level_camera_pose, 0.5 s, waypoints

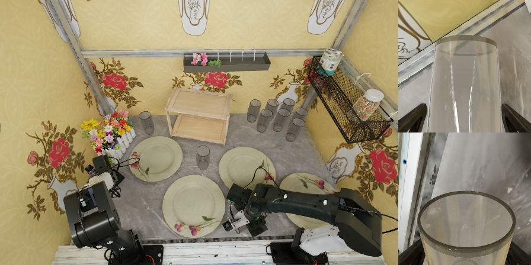R 187 858 241, 1 100 0, -42 0 91, 90. L -432 859 392, -42 87 26, 54 0 84, 90. Camera 887, -1 77 64, 100 1 0
R547714310501600500458500591090 L392715348458587526554500584090

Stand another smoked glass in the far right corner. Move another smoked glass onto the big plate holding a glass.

R547714310501600500458500591048 L392715348458587526554500584048
